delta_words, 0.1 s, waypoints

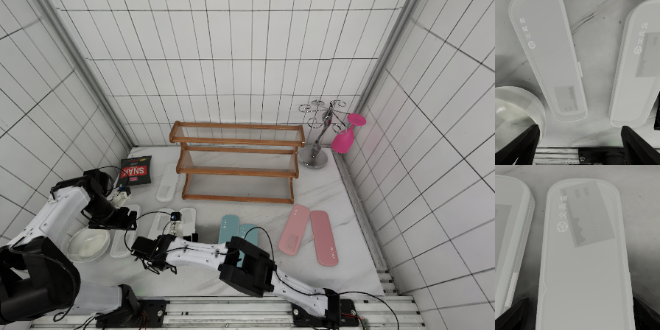R -249 777 289, -4 78 62, 100 0 6, 93. L -446 685 295, 0 100 -1, 100 0 -4, 87. Camera 791, 0 76 65, 100 0 0

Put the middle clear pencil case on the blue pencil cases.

R right 5 down 17 near 2 tipnear 1 close 62 L right 0 tipaway 0 open 1
